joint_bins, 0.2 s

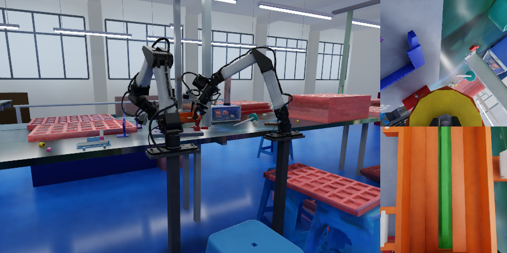R joints 48 111 82 -28 -1 -31, 323 56 105, 35 42 -84, 93 -24 27, 68. L joints 8 106 64 -37 54 -60, 367 225 94, 23 -79 -57, 80 -17 57, 9. Camera -882 649 288, 89 -42 -18, -43 -90 0

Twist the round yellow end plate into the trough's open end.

128 128 129 127 127 127 75 131 121 107 166 138 124 0
